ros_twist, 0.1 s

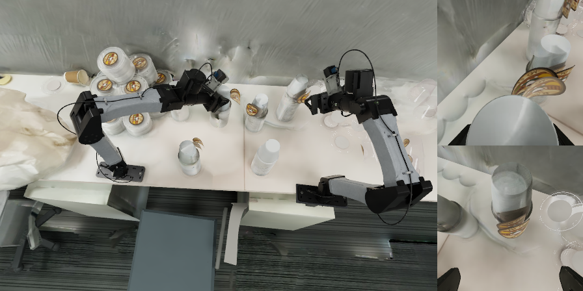R 288 -324 281, 61 31 -73, 45 -90 -1, 92. L 292 31 236, 52 -69 -50, -80 -60 0, 67. Camera -272 -4 984, 42 3 -91, 11 -99 2

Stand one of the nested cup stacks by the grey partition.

right_twist: {linear: {x: 0.000, y: 0.142, z: -0.026}, angular: {x: 0.16, y: -0.24, z: 0.30}}
right_gripper: {position: 0.092}
left_twist: {linear: {x: 0.133, y: -0.033, z: 0.007}, angular: {x: 0.01, y: 0.02, z: 0.16}}
left_gripper: {position: 0.040}
